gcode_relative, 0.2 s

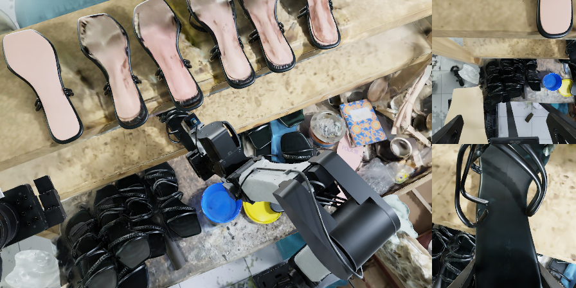R 361 -92 266, 67 15 -73, 24 -97 2, 59. L 275 223 548, 42 0 -91, -1 -100 0, 95. Camera 60 4 1056, 35 -16 -92, -41 -91 0

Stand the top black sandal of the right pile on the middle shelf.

T1 G91 G1 X15.5 Y12.6 Z-10.9 A-1.1 B2.0 C-0.6 S17.8
T2 G91 G1 X0.0 Y0.0 Z0.0 A0.0 B0.0 C0.0 S94.6
